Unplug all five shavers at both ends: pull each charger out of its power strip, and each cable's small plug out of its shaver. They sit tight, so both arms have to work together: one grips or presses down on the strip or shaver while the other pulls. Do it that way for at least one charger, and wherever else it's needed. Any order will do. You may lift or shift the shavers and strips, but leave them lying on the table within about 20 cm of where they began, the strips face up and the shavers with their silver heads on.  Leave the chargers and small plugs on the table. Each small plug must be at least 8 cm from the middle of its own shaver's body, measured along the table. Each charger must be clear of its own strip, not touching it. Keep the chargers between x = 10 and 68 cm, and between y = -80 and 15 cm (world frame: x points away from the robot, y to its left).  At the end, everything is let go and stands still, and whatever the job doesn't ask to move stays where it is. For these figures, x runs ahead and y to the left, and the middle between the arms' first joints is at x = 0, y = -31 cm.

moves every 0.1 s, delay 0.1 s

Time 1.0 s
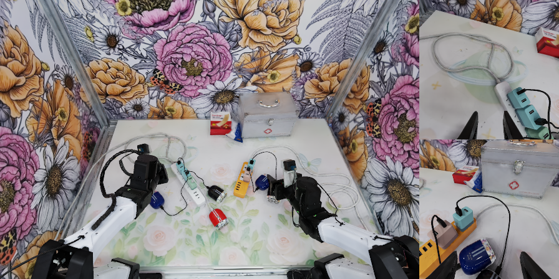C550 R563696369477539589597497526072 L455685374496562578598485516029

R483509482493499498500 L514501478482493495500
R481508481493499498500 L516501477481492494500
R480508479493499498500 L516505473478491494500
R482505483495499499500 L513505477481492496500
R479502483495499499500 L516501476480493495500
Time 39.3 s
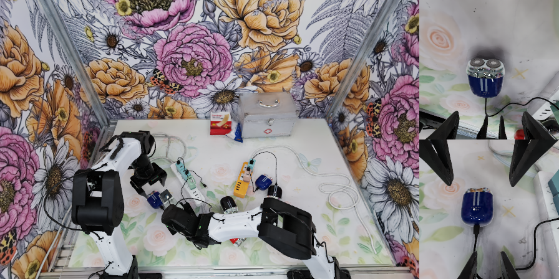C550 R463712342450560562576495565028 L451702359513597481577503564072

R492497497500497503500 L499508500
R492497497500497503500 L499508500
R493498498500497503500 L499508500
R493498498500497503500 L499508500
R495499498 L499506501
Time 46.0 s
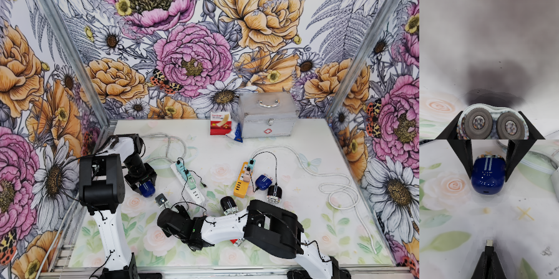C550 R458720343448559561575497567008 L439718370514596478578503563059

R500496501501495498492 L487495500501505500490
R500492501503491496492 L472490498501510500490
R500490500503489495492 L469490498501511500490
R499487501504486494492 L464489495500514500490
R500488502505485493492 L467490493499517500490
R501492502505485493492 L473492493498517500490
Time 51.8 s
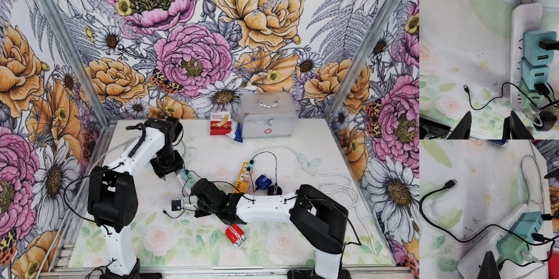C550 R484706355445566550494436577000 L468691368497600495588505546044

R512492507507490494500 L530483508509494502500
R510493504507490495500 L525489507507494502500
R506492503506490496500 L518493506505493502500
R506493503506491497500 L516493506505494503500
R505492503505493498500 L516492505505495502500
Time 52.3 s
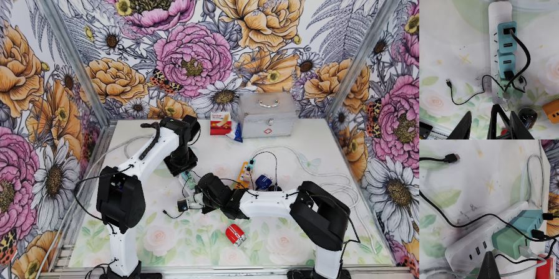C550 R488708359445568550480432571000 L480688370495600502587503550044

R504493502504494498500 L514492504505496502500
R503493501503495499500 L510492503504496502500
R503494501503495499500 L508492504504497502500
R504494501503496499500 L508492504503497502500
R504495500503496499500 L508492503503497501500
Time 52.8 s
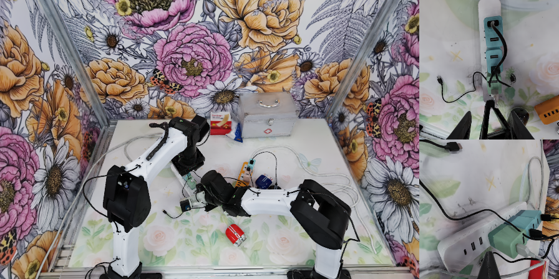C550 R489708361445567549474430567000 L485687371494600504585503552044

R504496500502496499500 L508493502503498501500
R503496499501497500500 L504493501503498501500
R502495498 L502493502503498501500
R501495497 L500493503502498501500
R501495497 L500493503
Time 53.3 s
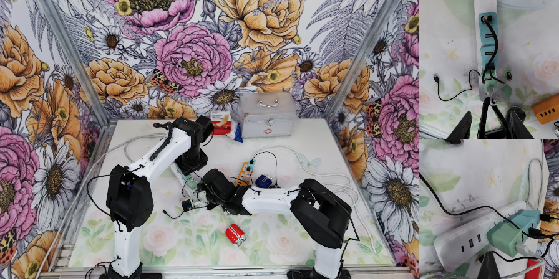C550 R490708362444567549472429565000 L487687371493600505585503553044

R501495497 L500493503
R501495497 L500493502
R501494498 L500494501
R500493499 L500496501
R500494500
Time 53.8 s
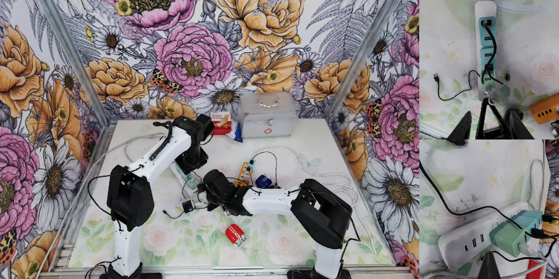C550 R490708361444567548472429565000 L486686372493600506584503554044

R500497500
hold
hold
hold
R500502500501500498500 L500514499501498499500
R500502500502499498500 L499527498502496498500
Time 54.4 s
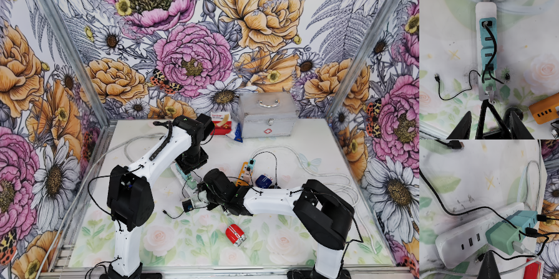C550 R490707361443566549472429564000 L486688371492600505584504555044

R499512501502499497500 L499538498502496498500
R498522502503499497500 L501535502505496497500
R498528502502499497500 L505524508508497495500
R499533501502499497500 L506520510508498495500
R499532500501500497500 L506515509507499495500
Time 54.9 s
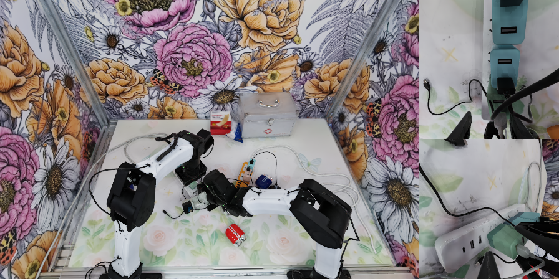C550 R489711361443567548469428563000 L485703369491600503582506558044

R498527501 L503517507505499496500
R498521501501500498500 L502514505504500497500
R501519500 L502511505504500497500
R502516499 L501508502502500498460
R501515499 L500506499501500498460
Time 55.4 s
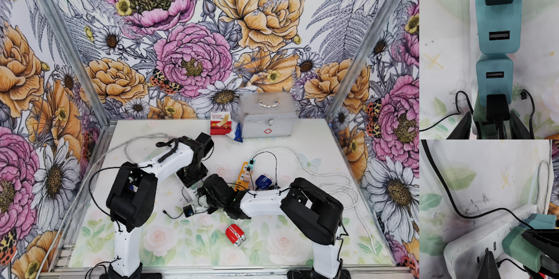C550 R489715362443566549469428562000 L486707372492599508582502558028

R501515499499501497500 L499505497499500498473
R501515499499501497500 L499505497499500498474
R501515499499501497500 L499505497499500499474
R501514499499501497500 L500505497
R501514499499501497500 L500505497
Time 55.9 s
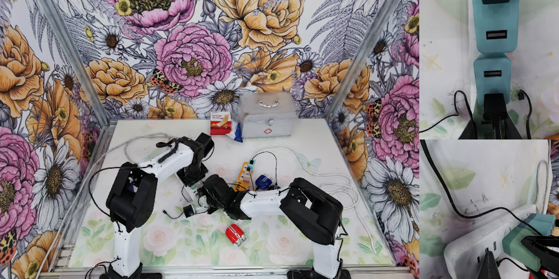C550 R489715362443565550469427561000 L486707371492599508582501558027

R503514498498501496500 L499505497
R504514498498501496500 L499505497
R505514497497501496500 L499505497
R505514497497500496500 L499505497
R510521493494500492500 L499505497
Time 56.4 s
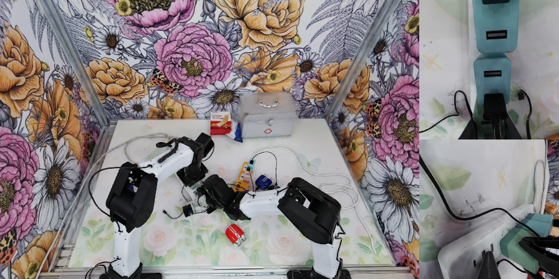C550 R489715363443564551470426560000 L486707371492599508582501558027

R514527490492500490500 L499505497
R516531487491500488500 L499505497
R518534485490500487500 L499505497
R520537484490500486500 L499505497
R521537484490500486500 L499505497
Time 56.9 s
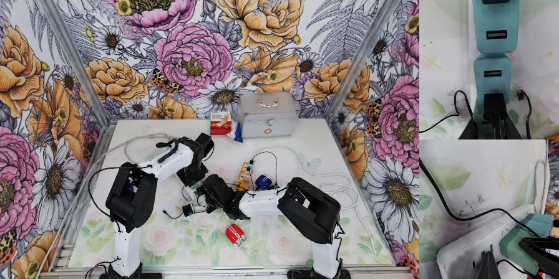C550 R488715363443565551470426561000 L486707371493599509582501558027

R522539484489500486500 L500505497
R523542483489500485500 L500505497
R524545482488500484500 L499505497
R525547480488500483500 L499505497
R527550480487499483500 L499505497
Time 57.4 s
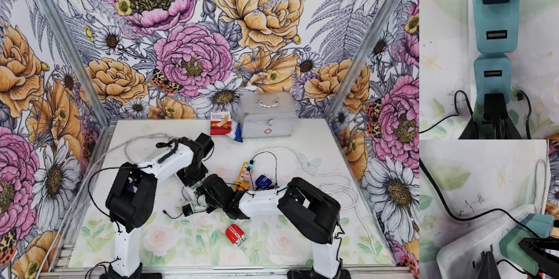C550 R488715363443565551470426561000 L486707371493599509582501558027

R527549479487499483500 L500505497
R527549479487499483500 L500505497
R527549479487499483500 L500505497
R527549479487500483500 L500505497
R527549479487499483500 L500505497
R527549479487499483500 L500505497
R527549479487500483500 L500505497
R527549478487499483500 L499505497
R527549479487499483500 L501491500
R527549479487500483500 L503476502
R527549479487499483500 L504460503
R527549479487499483500 L503445503
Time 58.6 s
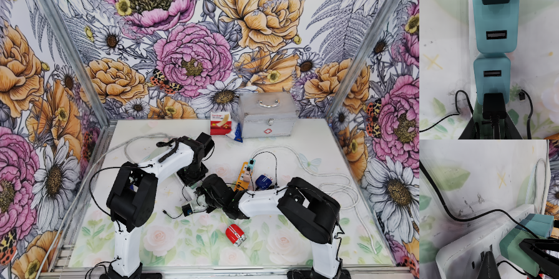C550 R488715363444565551470426560000 L486707372491599506581504558027

R528550479487499483500 L502447502502500497490
R527549477487499483500 L502456501503500496490
R527549477487499483500 L498477496
R527549477487499483500 L500485499
R528549478487499483500 L501485500503500498490
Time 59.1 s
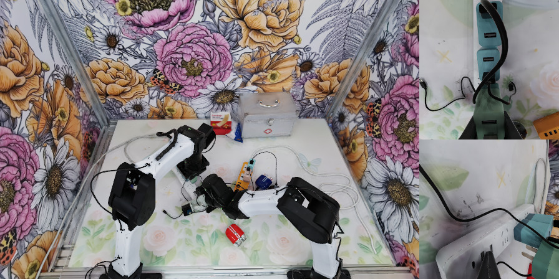C550 R488715364444565551470426560000 L487697372492600505581504558027

R528549478487499483500 L501485501503500498490
R528549478487499483500 L500486501503500498490
R528549478487499483500 L500488501502500498490
R528549478487499483500 L501493500
R528549478487499483500
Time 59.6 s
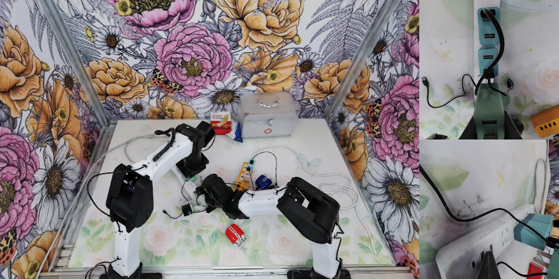C550 R488715364444565551470426560000 L487693372493599508582501558027

R528549478487499483500
R528549478487499483500 L500502501
R528549478487499483500
R528549478487499483500
R528549478487499483500
R527549478487499483500
R528549478487499483500
R528549478487499483500
R528549478487499483500
R527549477487499483500
R527549477487499483500
R528549478487499483500
R528549478487499483500
R528549478487499483500
R524544481488499485500 L491503489500497500490
R519539485490499487500 L481504478500494500490
R515535488491499489500 L473504467500492500490
R515535487491499489500 L468500468502489499490
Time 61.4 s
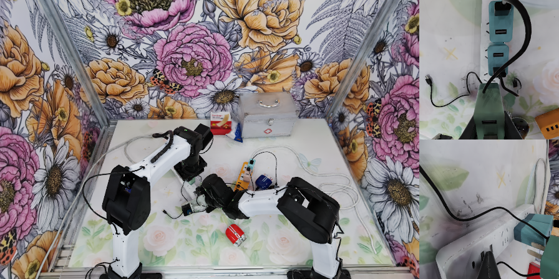C550 R488715364444565551470426560000 L482696366492600504580504560027

R516535486491499489500 L468500473504488499490
R517535485491499489500 L466504475503488499490
R517535485491499489500 L475506482502491500490
R517535485491499489500 L474508484502490500490
R517535485491499489500 L471510483502490500490
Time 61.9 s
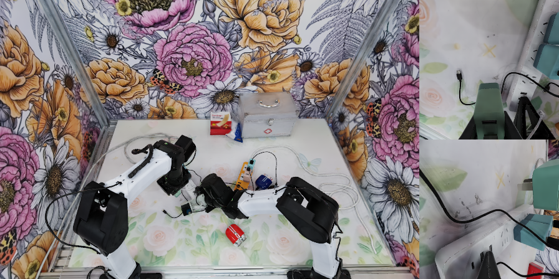C550 R488715364444565551470426560000 L470697357493600506572501569027

R517535485491499489500 L463513478502488501490
R517535485491499489500 L472508484502491501490
R517535486491499489500 L473509486502490501490
R517535486491499489500 L472512487502489501490
R517535485491499489500 L466516483501488501490
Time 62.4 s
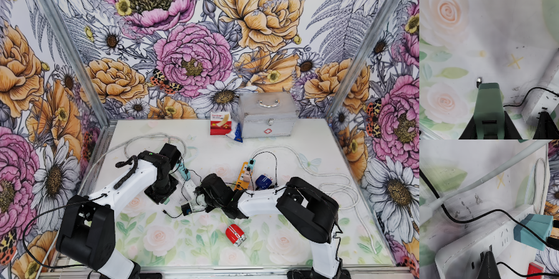C550 R488715364444565551470426560000 L458701351493600505563501578027

R517535485491499489500 L476510487501491501490
R517535485491499489500 L482509492502492501490
R517535486491499489500 L485510493502492501490
R517535485491499489500 L483513491501491501490
R517535485491499489500 L483512490500491501490
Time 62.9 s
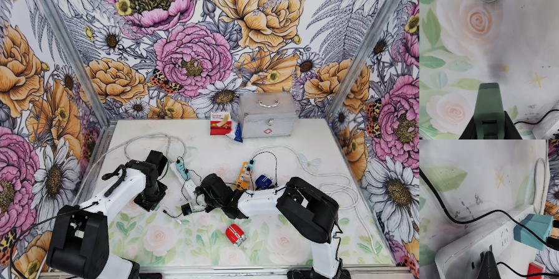C550 R488715364444565551470426560000 L449705347492600504553501585027

R517535485491499489500 L489508494501494501490
R517535485491499489500 L493508495501496501490
R517535485491499489500 L497509496
R517535485491499489500 L497510496
R517535486491499489500 L497511496
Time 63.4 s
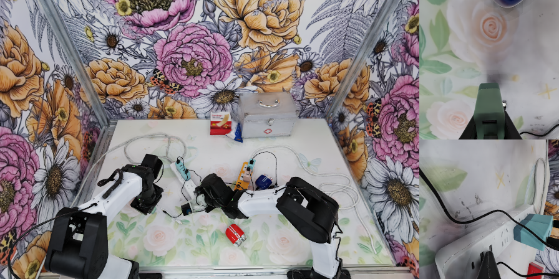C550 R488715364444565551470426560000 L447708347492600505550499586027

R517535485491499489500 L497511496
R517535485491499489500 L497512495
R517535485491499489500 L497510495499498501518
R517535486491499489500 L497509494499498501518
R517535485491499489500 L497507494498498502516
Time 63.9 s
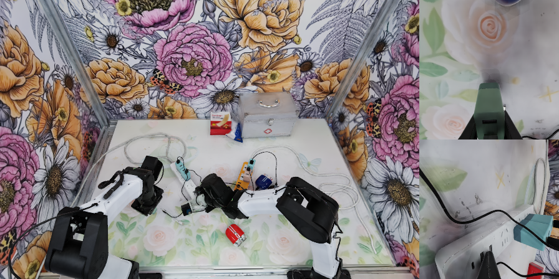C550 R488715364444565551470426560000 L447709347493599507550498587042

R517535485491499489500 L497507493498498502500
R517535485491499489500 L497507493498498502500
R517535486491499489500 L497507493498498502500
R517535485491499489500 L497506494498499502500
R517535485491499489500 L498503496
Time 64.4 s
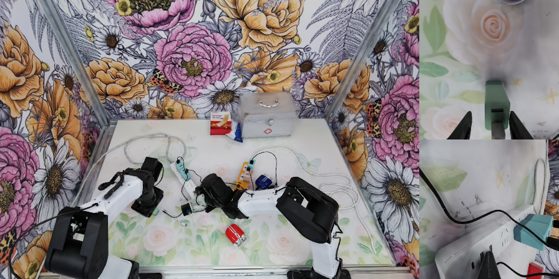C550 R488715364444565551470426560000 L447711346492600505549499587043

R517535485491499489500 L498502498
R517535485491499489500 L499501498
R517535485491499489500
R517535485491499489500
R517535486491499489500
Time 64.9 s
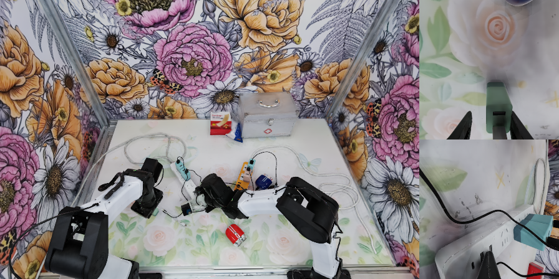C550 R488715364444565551470426560000 L446711346491599505548500588043

R517535486491499489500
R511523490494499492500 L500483499
R505510494496499496500 L500467499
R500498498497499498500 L500445500
R495487502498500499500 L500429502
R495487501 L505436507500504497500
R496489501 L509449510498508495500
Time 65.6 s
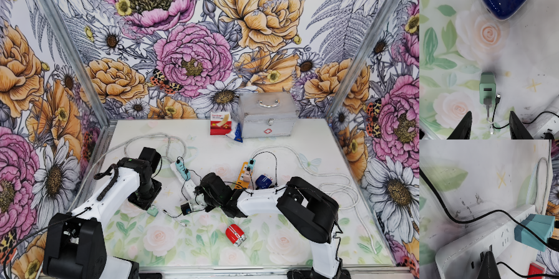C550 R488715364446568550468428562000 L447693350491599508548497588043

R496489502 L510470507496509495500
R496489501 L515483514495511494500
R496489501 L519487521495513493500
R496489501 L522486529498513491500
R496489502 L525488534499514490500
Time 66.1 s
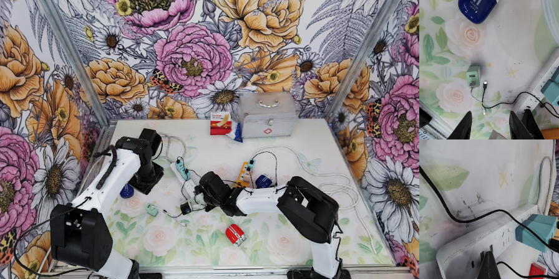C550 R488715364446569549467429562000 L452685358496600505557498582043

R496489502 L526491535500514490500
R496490502501499503500 L527493537500514490500
R496490501501499503500 L522495526500512492500
R495490501502499503500 L522496526500512492500
R495490501502499503500 L523496529500512491500
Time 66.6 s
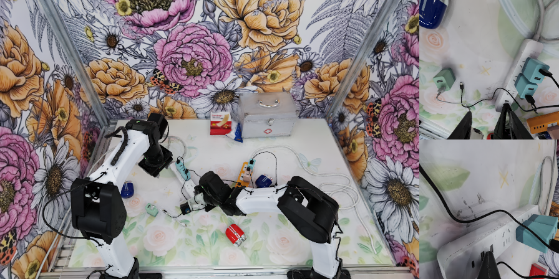C550 R488715364447569549466430563000 L459685371505600504566494575043

R496490502502500503500 L527497537501514490500
R497491502502500503500 L523498528500511492500
R497492502 L523499526500512492500
R497493501 L524498527500512491500
R499497501 L528499535500514490500
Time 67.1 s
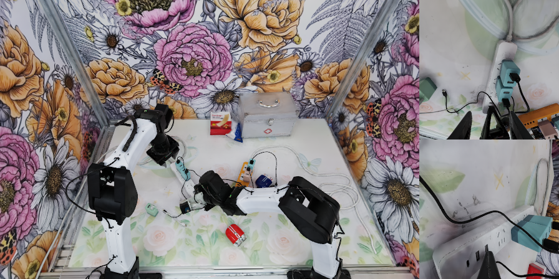C550 R487713364445567550468428562000 L466686385511599504573489567043

L524500525500512492500
R505499494496503495500 L517500510499509494500
R510497487492506490500 L511497496498506495500
R516495483488508485500 L509493496500505496500
R520496479486510482500 L508493499501504496500
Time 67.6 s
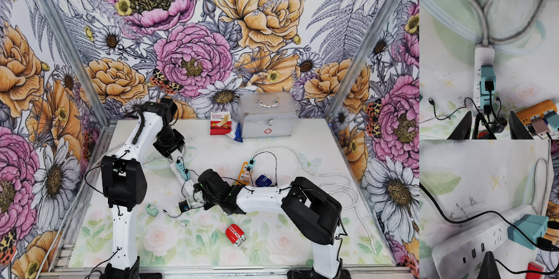C550 R487709363448570548468431565000 L470688391516599501578487562043

R527504477485511479500 L508493500501504496500
R533511475483512477500 L508493500501503496500
R531516479487509480500 L507493501501503497500
R530514480488509481500 L505496501
R528512481489508482500 L503499500
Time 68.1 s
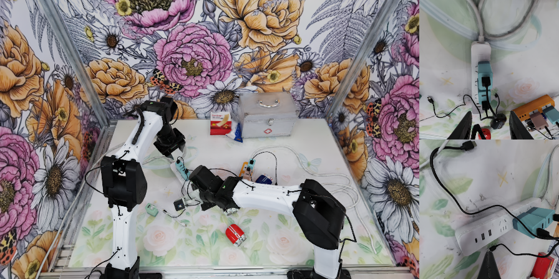C550 R492706356466584541466448578000 L472685391519598502579483559043

R524508482489508483500 L501502500
R520510486492506486500 L500503500
R521514487492505485500 L499503500
R522518487492504485500 L499502500
R520516487492504485500 L499501501
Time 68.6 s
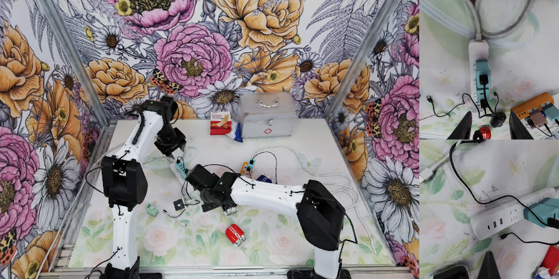C550 R495702352474589537467456583000 L472686391519598501579484559043

R519517486492504485500
R519519486492504484500
R519521488492504485500
R518522490494503486500
R516522492495502488500
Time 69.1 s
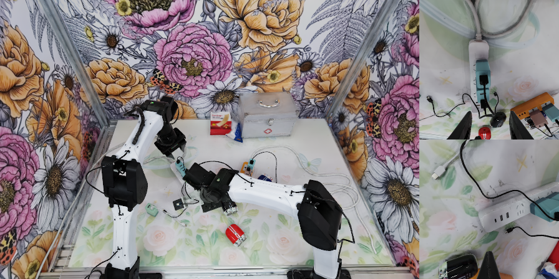C550 R497701350480592533468462587000 L472686391519598501579484559043

R514521494496501489500
R512520495497500490500
R511519495497500491500
R509517496498500492500
R507510497499500495500
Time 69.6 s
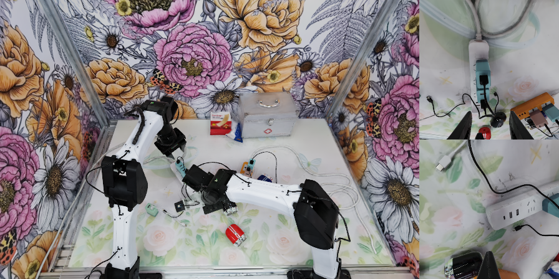C550 R500705348488595530466467588000 L472686391519598501579484559043

R504504498
R502501499
hold
hold
R500500500 L502513499498499500500
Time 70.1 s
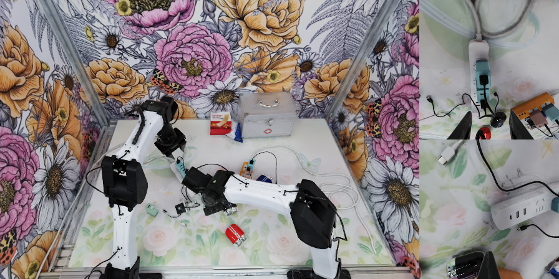C550 R500706348489595530465468588000 L472686391519598501579484559043

R500501500 L503527499495499501500
R500501501 L503539498492499502500
L504544498491500503500
R500501501 L504541498492500503500
R499501502 L503535498493499503500
R499501502 L501528498494499502500
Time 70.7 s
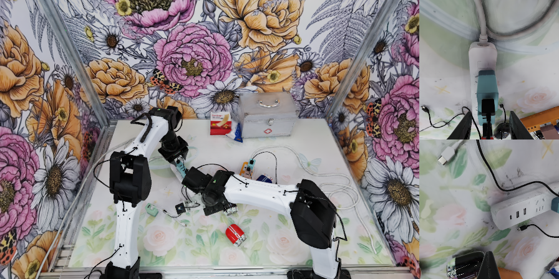C550 R500706348489595530465468588000 L473702390516598491580492559043

L500524498495499502500
R499501502 L500519497495499502500
R499501502 L500515497496499502500
R499500502 L500509497497499502460
R499500501 L500504498498499502460
